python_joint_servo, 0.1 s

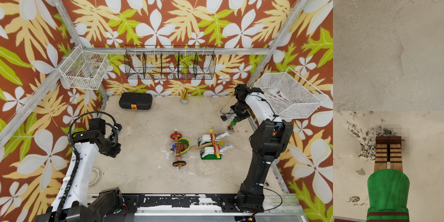R joints -6 124 116 -77 14 -111, 435 -388 122, 7 -25 -97, 97 26 0, 36. L joints 11 66 57 -67 8 31, 221 324 140, 24 -9 -97, -35 -94 0, 32. Camera -50 65 799, 63 0 -78, 0 -100 0
right.servo_j([-0.099, 2.157, 2.025, -1.338, 0.237, -1.942])
right.gripper.move(0.036)
left.servo_j([0.201, 1.150, 0.988, -1.174, 0.145, 0.538])
left.gripper.move(0.032)

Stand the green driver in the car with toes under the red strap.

right.servo_j([-0.041, 2.188, 2.126, -1.464, 0.255, -1.787])
right.gripper.move(0.000)
